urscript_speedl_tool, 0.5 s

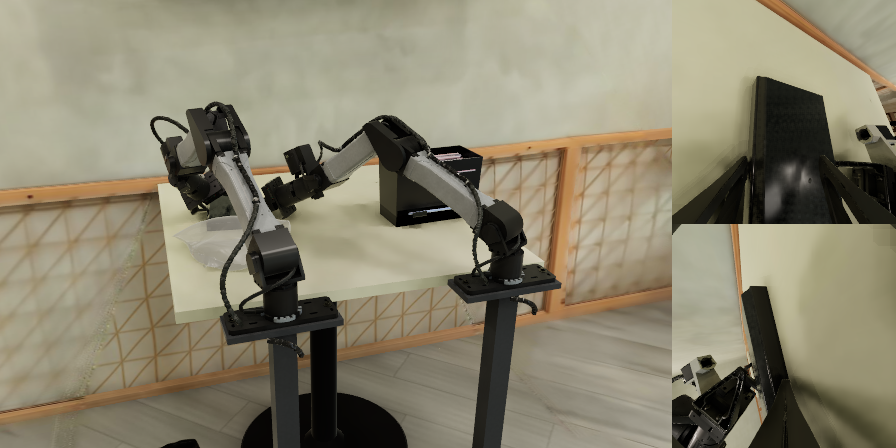R -208 601 1601, -81 47 34, 44 88 -16, 0. L -314 581 1600, 29 60 75, 84 -53 10, 71. Camera 613, 0 37 93, 100 0 0

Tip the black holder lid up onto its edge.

speedl(in_tool([0.000, 0.000, 0.000, 0.00, 0.00, 0.00]), a=5) # right
rq_move(255) # right
speedl(in_tool([0.024, 0.030, -0.032, 0.23, 0.00, 0.17]), a=5) # left
rq_move(59) # left
